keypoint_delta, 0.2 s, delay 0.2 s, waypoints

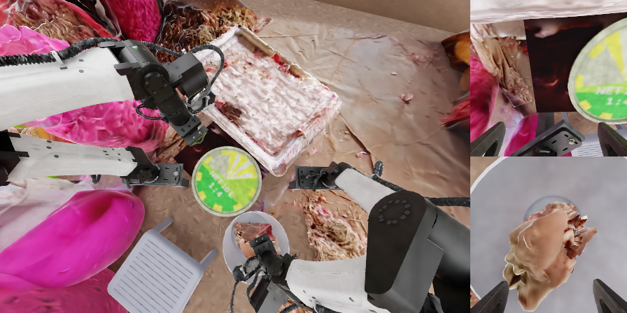R 80 627 -186, -17 98 -6, -35 0 94, 84. L -152 446 214, 2 100 1, 69 -1 -72, 94. Camera 896, -2 96 27, 100 2 0

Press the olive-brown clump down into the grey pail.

R508520492490501523506500482 L500500499501501502500501501
